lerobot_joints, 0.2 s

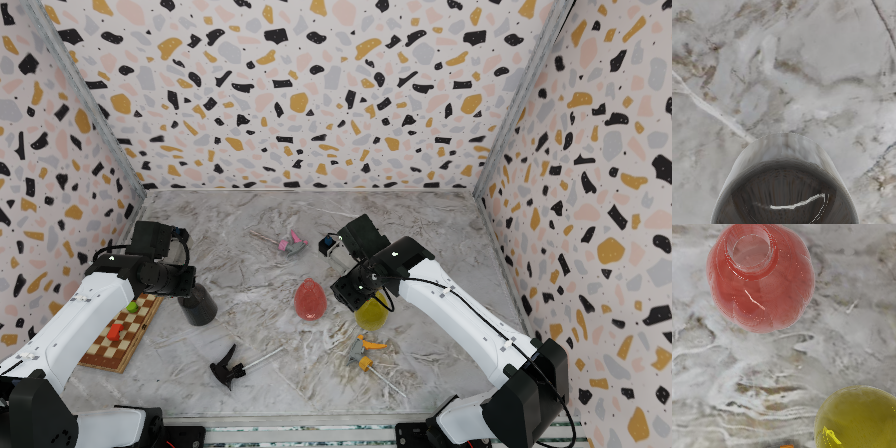R joints 36 82 76 -60 -4 -11, 259 -100 192, 30 31 -90, 74 -68 1, 48. L joints -5 75 58 -47 0 0, 308 275 144, 44 -4 -90, -9 -100 0, 28. Camera -129 -60 874, 65 -2 -76, -2 -100 1
{"right_j1.pos": 35.8, "right_j2.pos": 81.7, "right_j3.pos": 76.5, "right_j4.pos": -60.3, "right_j5.pos": -4.4, "right_j6.pos": -10.6, "right_grip.pos": 52, "left_j1.pos": -4.8, "left_j2.pos": 75.3, "left_j3.pos": 58.5, "left_j4.pos": -47.3, "left_j5.pos": -0.2, "left_j6.pos": 0.1, "left_grip.pos": 30}

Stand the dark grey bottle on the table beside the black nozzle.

{"right_j1.pos": 33.4, "right_j2.pos": 96.2, "right_j3.pos": 92.5, "right_j4.pos": -56.9, "right_j5.pos": -9.2, "right_j6.pos": -18.3, "right_grip.pos": 53, "left_j1.pos": -5.3, "left_j2.pos": 75.2, "left_j3.pos": 61.1, "left_j4.pos": -51.1, "left_j5.pos": -0.8, "left_j6.pos": -0.7, "left_grip.pos": 0}
